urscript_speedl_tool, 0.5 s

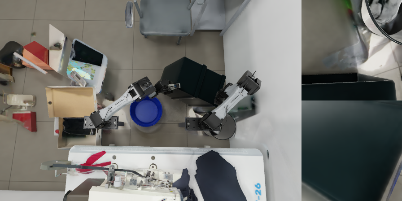R 182 1196 307, 78 56 28, 18 23 -96, 43. L 557 1290 205, 23 97 -10, -34 -1 -94, 0. Camera 1705, 0 99 16, 100 0 0

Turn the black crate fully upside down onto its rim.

speedl(in_tool([0.038, 0.017, 0.018, 0.02, -0.02, 0.03]), a=5) # right
rq_move(139) # right
speedl(in_tool([0.031, -0.004, 0.017, 0.01, 0.02, 0.00]), a=5) # left
rq_move(255) # left
